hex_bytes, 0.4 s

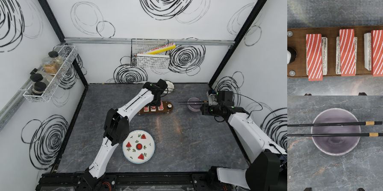R 396 635 427, 1 79 62, 100 0 -2, 50. L 62 671 487, -1 92 38, 100 0 5, 50. Camera 800, 1 77 64, 100 -1 0

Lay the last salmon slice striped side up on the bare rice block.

80080080080080080072E79D8B17CD7EB83C80E727
